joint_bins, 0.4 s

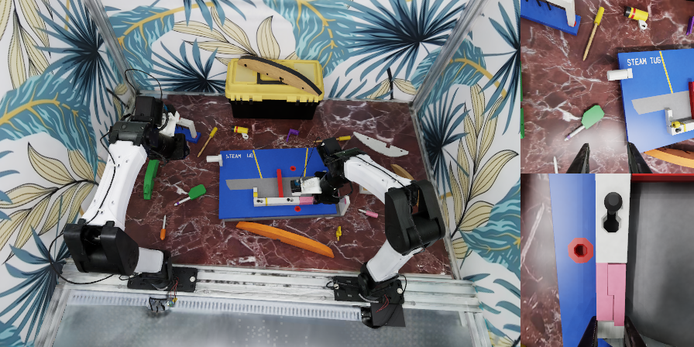R joints 22 95 62 -51 -13 -73, 266 -153 53, -3 25 -97, 99 10 0, 19. L joints -2 76 78 -64 13 -7, 313 258 224, 42 -23 -88, -3 -97 24, 31. Camera -179 10 979, 50 2 -87, 5 -100 1

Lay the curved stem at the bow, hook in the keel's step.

129 127 128 134 122 129 94 128 128 128 128 128 128 99
